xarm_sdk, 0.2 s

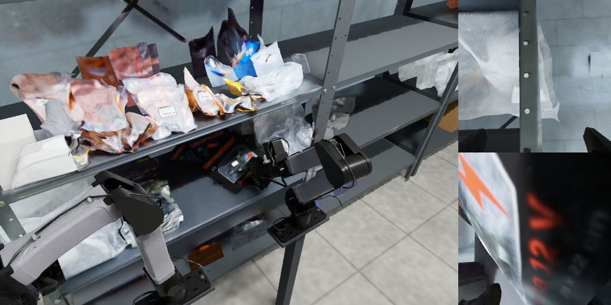R 262 -202 38, 74 22 -63, -54 -35 -76, 65. L 105 510 218, 83 2 -56, 0 100 4, 92. Camera -467 357 856, 66 -43 -61, -55 -84 0
right.set_servo_cartesian([261.7, -201.5, 38.3, -129.6, -8.4, -66.7])
right.set_gripper_position(601)
left.set_servo_cartesian([105.3, 510.0, 218.1, 176.2, 56.1, 176.6])
left.set_gripper_position(850)

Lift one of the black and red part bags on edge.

right.set_servo_cartesian([263.9, -201.6, 40.5, -129.0, -8.7, -66.9])
left.set_servo_cartesian([105.3, 510.0, 218.2, 176.2, 56.2, 176.6])
